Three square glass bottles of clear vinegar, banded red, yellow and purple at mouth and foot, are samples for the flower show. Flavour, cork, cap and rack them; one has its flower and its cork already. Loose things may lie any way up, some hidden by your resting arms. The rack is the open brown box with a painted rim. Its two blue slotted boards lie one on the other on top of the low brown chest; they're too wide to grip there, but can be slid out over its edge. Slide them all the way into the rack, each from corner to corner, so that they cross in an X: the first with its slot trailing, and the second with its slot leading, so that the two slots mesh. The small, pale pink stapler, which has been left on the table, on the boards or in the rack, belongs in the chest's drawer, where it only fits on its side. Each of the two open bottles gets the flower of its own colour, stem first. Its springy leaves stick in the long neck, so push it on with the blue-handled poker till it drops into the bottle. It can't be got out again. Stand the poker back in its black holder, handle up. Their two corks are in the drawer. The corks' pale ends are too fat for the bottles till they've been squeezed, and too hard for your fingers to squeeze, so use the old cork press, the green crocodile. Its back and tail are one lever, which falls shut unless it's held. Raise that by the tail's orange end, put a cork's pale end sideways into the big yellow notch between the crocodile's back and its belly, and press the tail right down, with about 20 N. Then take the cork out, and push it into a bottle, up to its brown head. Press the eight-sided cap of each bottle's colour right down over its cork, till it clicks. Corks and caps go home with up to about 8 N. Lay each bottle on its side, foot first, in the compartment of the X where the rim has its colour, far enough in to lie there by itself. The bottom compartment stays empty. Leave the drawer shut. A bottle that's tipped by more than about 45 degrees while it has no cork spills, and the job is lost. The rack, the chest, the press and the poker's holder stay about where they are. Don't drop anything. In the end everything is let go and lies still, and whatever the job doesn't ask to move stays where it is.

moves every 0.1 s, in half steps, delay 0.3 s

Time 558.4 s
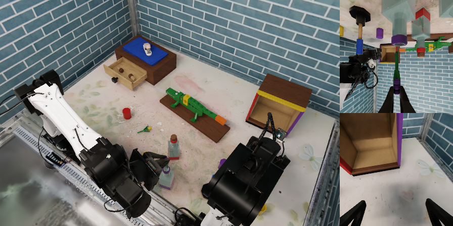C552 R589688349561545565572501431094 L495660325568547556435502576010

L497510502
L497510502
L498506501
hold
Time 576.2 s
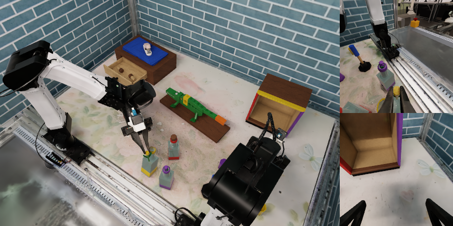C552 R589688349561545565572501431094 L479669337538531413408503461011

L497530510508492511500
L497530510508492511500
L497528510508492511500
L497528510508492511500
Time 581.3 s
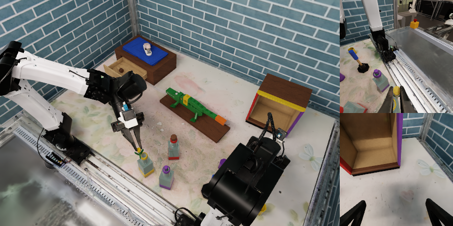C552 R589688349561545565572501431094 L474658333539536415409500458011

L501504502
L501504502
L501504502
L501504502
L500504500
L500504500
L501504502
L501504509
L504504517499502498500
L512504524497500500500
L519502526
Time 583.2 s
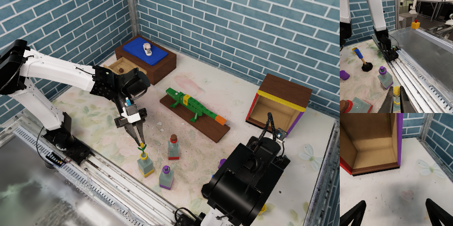C552 R589688349561545565572501431094 L476659338540535415409501458011

hold
hold
L503506500502498499500
L506512501500498497500
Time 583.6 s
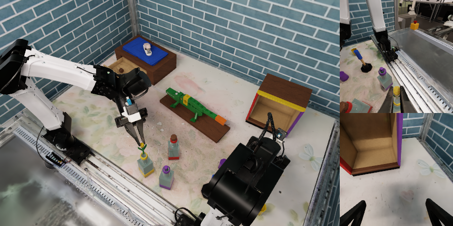C552 R589688349561545565572501431094 L477658338539534414409500459011

L506518501
L506526501502498496500
L503540500
L502550499500498497500
L502556499
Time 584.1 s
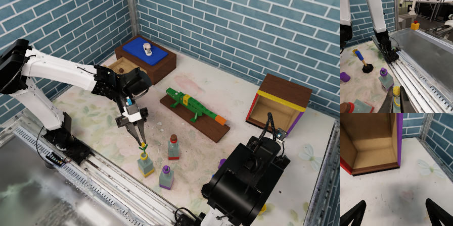C552 R589688349561545565572501431094 L477658338539534415409502459011

L500558500
L499554498501498502500
L494554499499498506500
L494540499
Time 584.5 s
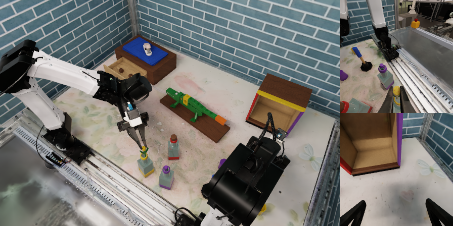C552 R589688349561545565572501431094 L477664338539534414409502459011

L493536500502498506500
L496522501
L496518501
L496518501
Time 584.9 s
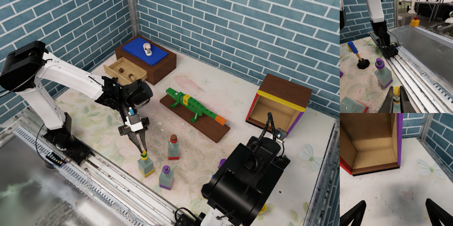C552 R589688349561545565572501431094 L477670338539533414409501459011

L496518501
L496518501
L497514500
L501510502
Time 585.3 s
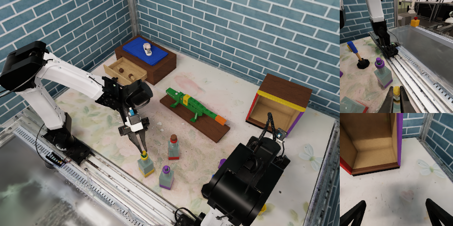C552 R589688349561545565572501431094 L477670338539533414409501459011

L501506502
L501504502
L501504502
hold
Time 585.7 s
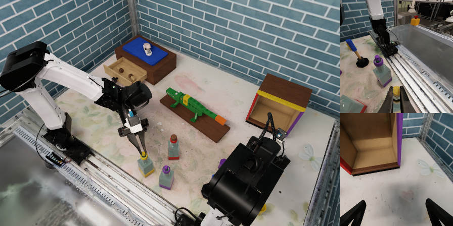C552 R589688349561545565572501431094 L477672338539533414409501459011

hold
hold
hold
hold
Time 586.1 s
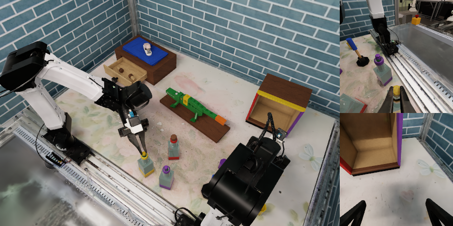C552 R589688349561545565572501431094 L477672338539534415409500458011

R486510490492500506500 L499500498498500501519
R474520481484500512500 L499500498498500501519
R458518471478498518500 L487494502498502504513
R442512467474496519500 L475484506497504507500
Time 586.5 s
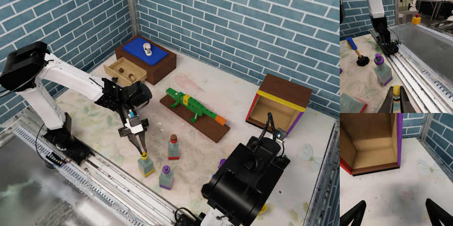C552 R589688349561546565572501431094 L477672338539535415409500458014

R434502463471496521495 L476468517498500511500
R431500458467496523495 L484448529498496511500
R431494455466496522490 L489432550500470517500
R434486456466496522492 L485432565503444528500
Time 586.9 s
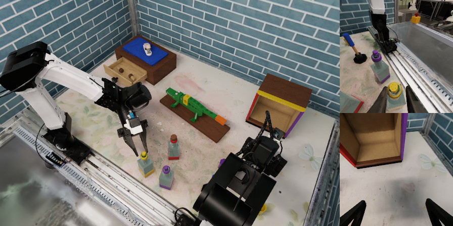C552 R583687347557553563574500433093 L475674339538536415410495458030

R431484451465496523487 L464446584506420540500
R429486445463496524491 L449466598506404550500
R426486437461496525487 L440490609502396555500
R421486431460498523491 L435502612503394557500
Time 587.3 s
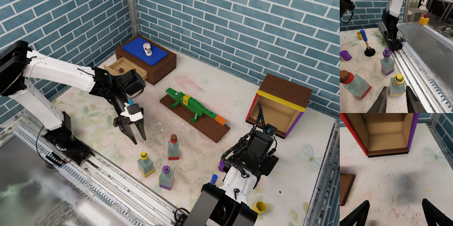C552 R572681343548564559578499438078 L473663349553542427422491438030

R417482422459498525485 L431510618502394555500
R412480415459498525489 L431508620504394551500
R410478402456498524486 L430494626508396546500
R407480394454498525491 L432480629513398540500
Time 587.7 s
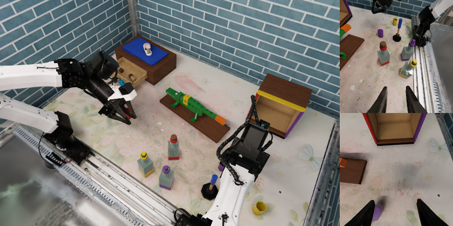C552 R562676338540574554581499441064 L466660364571556457460482410030

R404480386454498525490 L431474630516402536500
R406480382453500524494 L430474629514404534500
R411486389458498520500 L432472625514414530500
R420492398461496518500 L437468621513422528500
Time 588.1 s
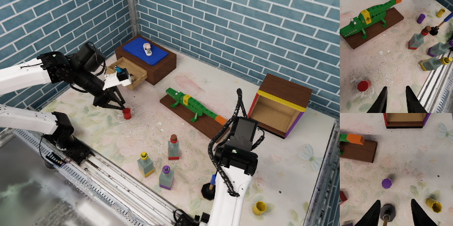C552 R549668330529584545585500447047 L456661382567574496514482403030

R439504418469496515500 L446468607511436522500
R457510440474496511500 L456468593512450516500
R482520461482500506500 L467468568509466509500
R497528478487500502500 L477464551510478503500
